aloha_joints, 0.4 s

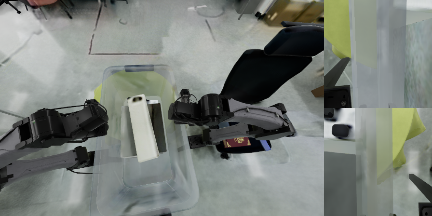R joints 75 70 77 -85 22 77, 113 -158 958, 41 9 -91, -5 -99 -12, 23. L joints -68 60 70 -85 -12 -66, 105 193 947, 29 -16 -94, -3 -99 15, 21. Camera -66 -1 1473, 40 -14 -90, -16 -98 8
[-1.192, 1.047, 1.228, -1.477, -0.204, -1.147, 0.23, 1.309, 1.214, 1.346, -1.482, 0.391, 1.344, 0.25]

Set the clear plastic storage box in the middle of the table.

[-1.162, 1.048, 1.395, -1.500, -0.242, -1.121, 0.00, 1.292, 1.202, 1.475, -1.497, 0.443, 1.325, 0.00]
